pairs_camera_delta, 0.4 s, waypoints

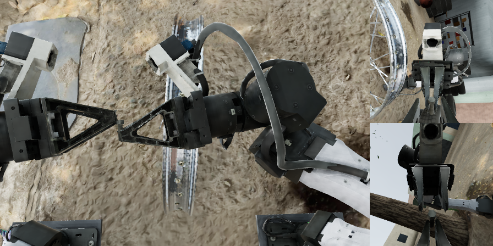R -69 14 328, -96 19 -21, -20 6 98, 6. L -99 -4 324, 95 -19 25, 24 -8 -97, 25. Camera 870, 1 -33 -94

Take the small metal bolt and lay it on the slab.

R: position x=+2 y=+0 z=-5 rotation rx=+0.6 ry=-0.7 rz=+0.3 grip=-6 | L: position x=+13 y=+0 z=-3 rotation rx=+0.8 ry=+0.2 rz=+0.1 grip=+1
